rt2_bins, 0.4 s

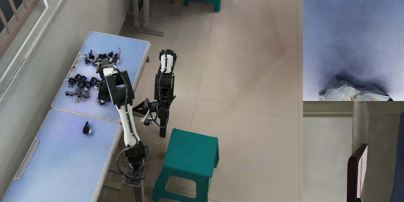R 126 -73 17, 95 24 -21, 21 4 98, 0. L 278 0 162, 33 10 -94, -27 96 0, 53. Camera -240 968 1605, 15 -57 -81, -97 -25 0

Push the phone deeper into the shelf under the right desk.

0 135 128 127 129 127 120 255 128 128 128 128 128 128 121
